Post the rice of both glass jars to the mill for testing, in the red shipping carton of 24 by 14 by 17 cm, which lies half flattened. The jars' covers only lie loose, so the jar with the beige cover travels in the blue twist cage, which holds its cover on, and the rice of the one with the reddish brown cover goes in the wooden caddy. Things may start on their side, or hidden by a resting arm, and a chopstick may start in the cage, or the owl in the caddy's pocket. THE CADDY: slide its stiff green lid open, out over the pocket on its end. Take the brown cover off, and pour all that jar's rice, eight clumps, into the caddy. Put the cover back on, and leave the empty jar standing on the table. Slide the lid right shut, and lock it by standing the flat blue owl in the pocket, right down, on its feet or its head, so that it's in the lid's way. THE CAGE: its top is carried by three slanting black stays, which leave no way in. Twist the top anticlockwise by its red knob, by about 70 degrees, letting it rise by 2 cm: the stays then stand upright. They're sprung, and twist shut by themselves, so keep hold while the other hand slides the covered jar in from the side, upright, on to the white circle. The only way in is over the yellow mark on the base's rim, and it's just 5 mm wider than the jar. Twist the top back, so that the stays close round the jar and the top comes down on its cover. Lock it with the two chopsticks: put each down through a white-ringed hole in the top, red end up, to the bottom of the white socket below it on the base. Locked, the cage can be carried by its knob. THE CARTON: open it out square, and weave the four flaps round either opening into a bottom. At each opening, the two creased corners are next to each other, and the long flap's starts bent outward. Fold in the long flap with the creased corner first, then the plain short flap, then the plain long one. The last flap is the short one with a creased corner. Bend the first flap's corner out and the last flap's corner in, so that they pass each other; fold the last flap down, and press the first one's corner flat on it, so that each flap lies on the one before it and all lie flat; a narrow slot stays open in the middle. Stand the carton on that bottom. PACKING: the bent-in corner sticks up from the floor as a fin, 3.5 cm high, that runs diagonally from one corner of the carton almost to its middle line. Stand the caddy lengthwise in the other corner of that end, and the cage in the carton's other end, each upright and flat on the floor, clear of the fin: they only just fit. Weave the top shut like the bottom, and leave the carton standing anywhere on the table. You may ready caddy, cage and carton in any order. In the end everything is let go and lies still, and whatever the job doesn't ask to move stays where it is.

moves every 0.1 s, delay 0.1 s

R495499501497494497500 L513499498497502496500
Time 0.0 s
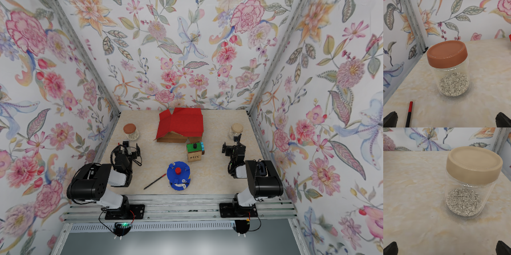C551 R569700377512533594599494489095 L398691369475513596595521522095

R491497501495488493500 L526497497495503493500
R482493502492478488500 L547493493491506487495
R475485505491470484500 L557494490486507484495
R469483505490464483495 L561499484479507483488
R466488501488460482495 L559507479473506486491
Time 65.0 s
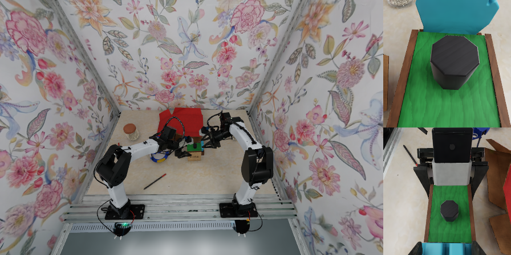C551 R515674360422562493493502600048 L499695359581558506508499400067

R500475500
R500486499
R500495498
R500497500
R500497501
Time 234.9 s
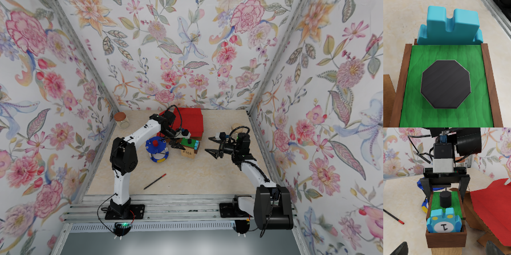C551 R521665353407513533533501594075 L493683362574563476469501405066

R499494495501497501500
R499494495501497501500
R500494495501497501500
R500494495
R500495496
R499495496
R500495497
R500495497
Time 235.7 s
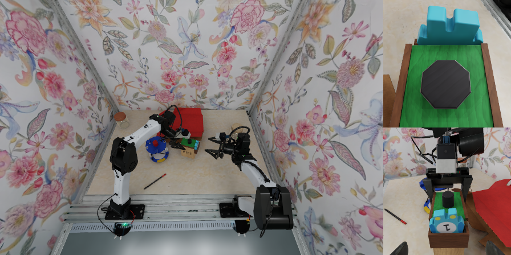C551 R521665353406513532532501595075 L493683362574563476469501405066

R500495497
R500495497
R500495497
R500495498
R500495497
R500495498
R509501505501505499500 L493490502500497500490
R518508512501511499500 L487480505500494500490
R532520524501522498500 L474461509500487500490
R544530533501531497500 L462447513499482501490
R551535539499537497508 L449443515499477501490
R555534542499539497508 L443446515498476502490
R559532541499541497510 L438458508497475503490
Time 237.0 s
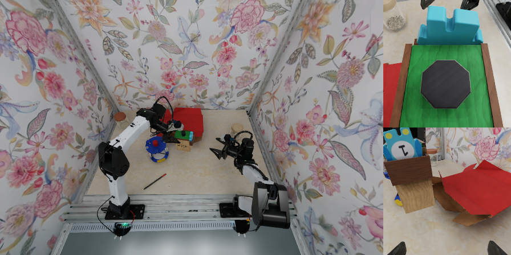C551 R533675361419517557558501582081 L483664365579561490485504401066

R562530539500542497506 L435468505495475504490
R566528537500544498508 L430479501495475504490
R568527536500545498505 L426489498494475504490
R571524535502546498500 L423500494493474504490
R572521534503547498500 L423506492494474504490
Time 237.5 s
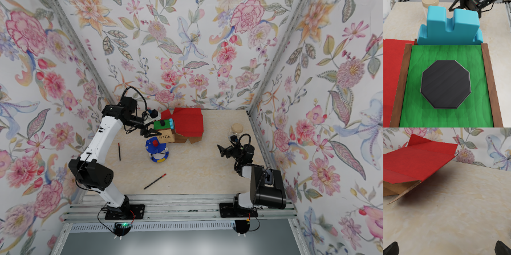C551 R554692374457526586590502544093 L456646364579559516516506401066

R567516533506544499500 L424514487494475504490
R560510532508541499500 L425518485495475503490
R549499529511534499500 L427525482495475503490
R539489526512528499500 L429530479496476502490
R527484516511519499500 L433536477497476502490
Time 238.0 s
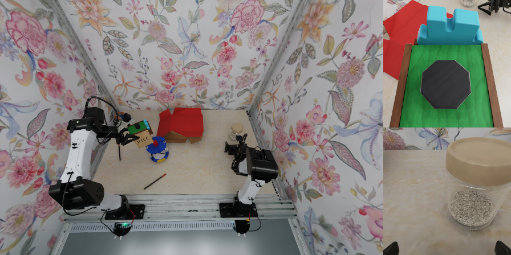C551 R573706385500530595600500500093 L426647357568560541550502413066

R518484509509513500500 L435540475498477502490
R511487504507508500500 L439544475498477501490
R507491503505505501500 L440546476500477502490
R505493503504503501500 L442549477500476501490
R504494503504502501500 L443550476500475502490
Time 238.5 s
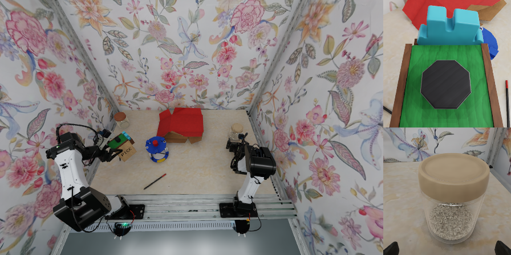C551 R578703387512524596599499488093 L401661344549562561578499438066

R504495503503502501500 L444550478499475502490
R504495503503502501500 L445551478498475502490
R504495502503502501500 L451550483498478501490
R504495502503502501500 L457549486497481502490
R504495502503502501500 L471545492497489502490
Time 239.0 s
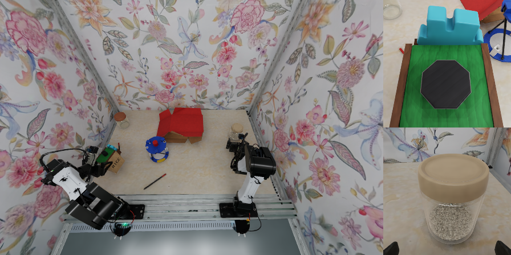C551 R578703387512524596599499488093 L383679333526563573595498468066

R504495502503502501500 L480543496497493502490
R504495502503502501500 L486538498497496501490
R503496502503502500500 L488534497496497500490
R503497502 L489530497496497500490
R502498502 L490529497496497500490
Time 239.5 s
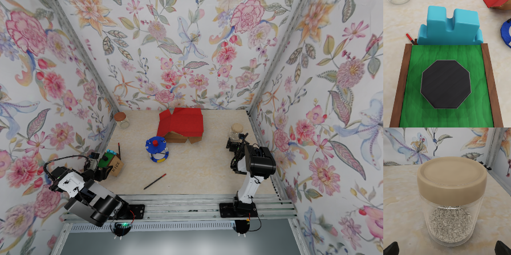C551 R578702388513522597599500487093 L379690333521562575596500473066

R502498501 L492523496496497499490
R501498501 L493517496496497499490
L493514496496497499530
L494515495495497498530
L495516495495497498519
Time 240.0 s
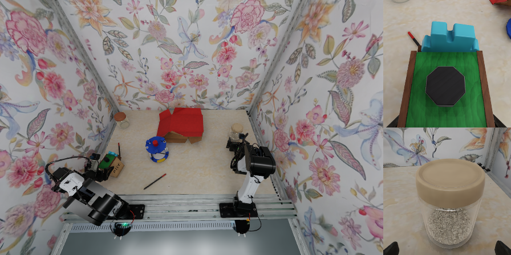C551 R578702388513521597599499487093 L378692333520562576596503473084

L496517494494497497500
L495504488494497497500
L495491482494497496500
L494478478494497497500
L497473476494499496500
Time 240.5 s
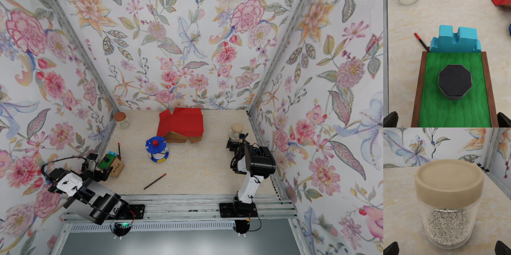C551 R579702388514521597599499486093 L375688332517561577597505475094

L504488480493500494500
L507503485493500493500
L510515489493501492500
L506516490493500493500
L503516491493499494500
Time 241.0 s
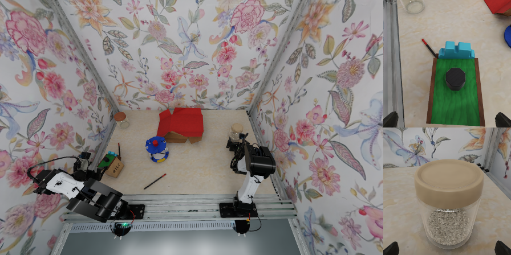C551 R579702388514521597599499486093 L374679329516561577597506475094

L501515492493499494500
L501515492494498495500
L500515492494498495500
L500515493494498495500
L500515493494499495500
L500515493494499495500
L500515493494499495500
L500515492494498495500
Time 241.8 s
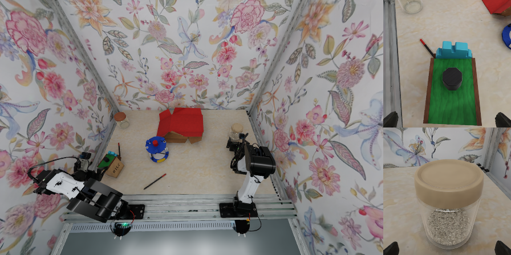C551 R579702388514521597599499486093 L375679328517561577596506474094

L500516492493498495500
L500515493494498495500
L500515494494499495500
L501515494494499495500
R502504511500502500500 L500515494494499495500
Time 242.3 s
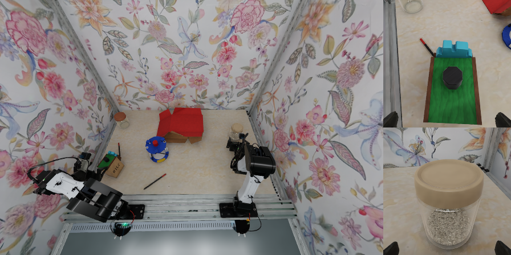C551 R579702388514521597599499486093 L375679328517561577597505475094

R505508522500503500500 L501514493494499496500
R506511529500503500500 L501514493494499496500
R507511529499503500500 L501514494494499496500
R507510527 L500514494494499496500
R506511526 L500514494494499496500
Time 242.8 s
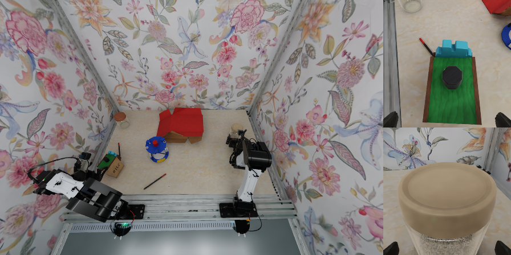C551 R581704398516519597599499483093 L375679328517561577597505475094

R505514522497501501500 L500514494494499496500
R504516518496501501500 L500514494494499496500
R503514510496501501500 L500514494494499496500
R502511504496500501500 L500513494494499497500
R501509499496500501500 L501510494495499498500
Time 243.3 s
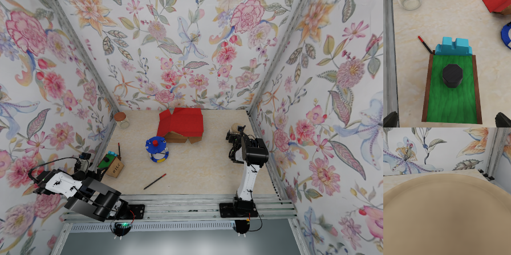C551 R582706407517518597598500482093 L375681328518562576597502475094

R500508498496500500500 L501506496497499499500
R500507498497500500492 L501504497
R500507498497500500492 L501504497
R501507499497500500484 L501503498
R501507498497500500484 L501503498
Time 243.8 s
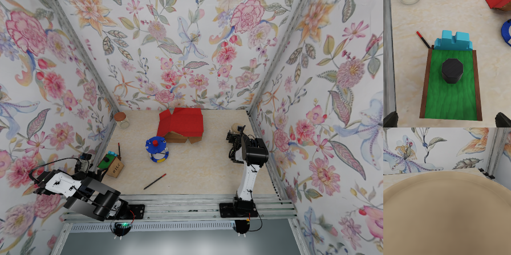C551 R582706407517519597598500482086 L375682327519564575597501475094

R501507499497500500492 L501503498
R500507499497500500492 L501503498
R500507498497500500492 L501503498
R501507498497500500490 L501503498
R500476502505500499490 L501503498
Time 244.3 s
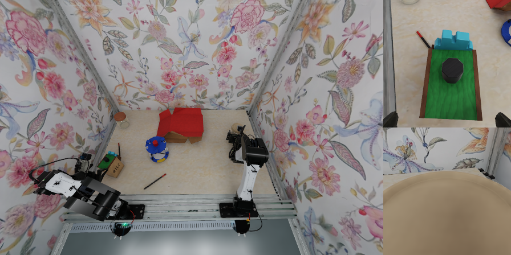C551 R582706407517519597598500482086 L375682327519564575597501475094

R500446505513500498490 L501502498
R491434498513499498490
R481424492513498498490
R463427479513494499490
R451442470510492500490
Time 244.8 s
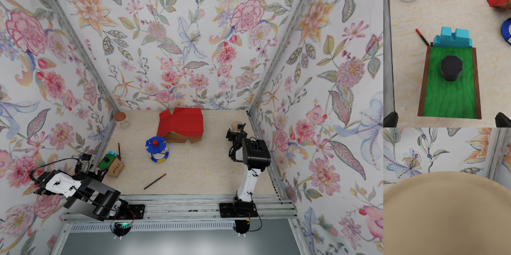C551 R578696406516515598599500484086 L375683327519565574597500476094

R443462463507490500490
R442473461505489501490
R442476461506487501490
R443474461507486501490
R443473461508485502490
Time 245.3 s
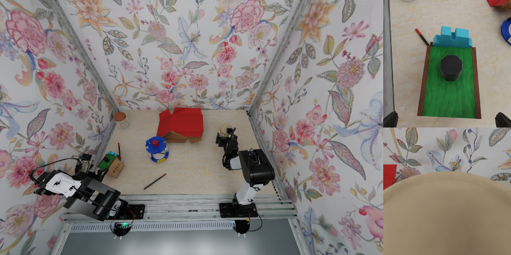C551 R553690390497516599600500503086 L375683326519565574597500476094

R443474460509484502490
R443477458509483503490
R444479458509482503490
R445476457509480504490
R445471458511479505490
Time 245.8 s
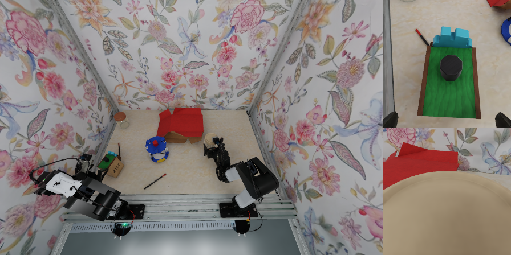C551 R528692372471519594596500530086 L375683326519565574597500476094

R444469457511478506490 L503494506497505504500
R442472456510477507490 L506488513495511508500
R442473455510476507490 L515476525492519514494
R442472455510476507490 L520467534490525518494
R441470456509476508490 L530466538488526515486
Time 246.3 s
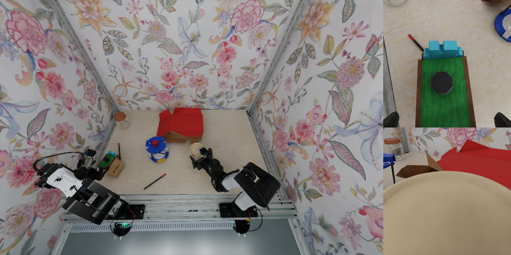C551 R504692353443518580582500558086 L378679331523570568592507461090

R440471456508476508490 L537471538487524510489
R443475469507480507490 L544481535484521504484
R447478480507483507490 L549487533483519501489
R460484497506490506490 L553492530482517501486
R471487505506495506490 L556495529482516501491
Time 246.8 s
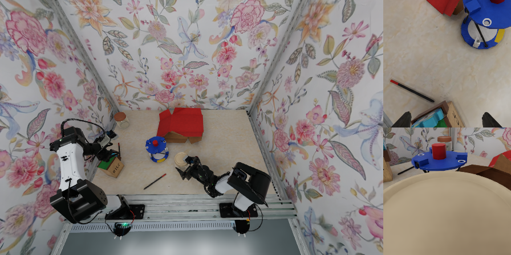C551 R482693338423519561563501578086 L397667348536582545568510427066

R480487508506497506490 L558501525483514504492
R484484508506498506490 L559505523483513506500
R488477505507498507490 L560511521485511510500
R490472504507498508490 L559514521487510513500
R492471502507498508490 L551517520491507516500
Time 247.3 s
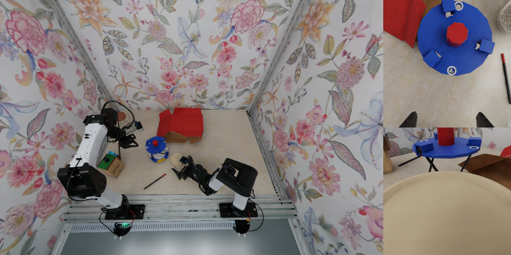C551 R477699340423524559561501579086 L424668359540590517545497411057

R493472502507498508490 L544517519495505517500
R493473502507498508490 L531514517498502516500
R493473502507498508490 L523511515500501514500
R493473502507498508490 L511507512501499509500
R493473502507498508490 L504504509501498506500
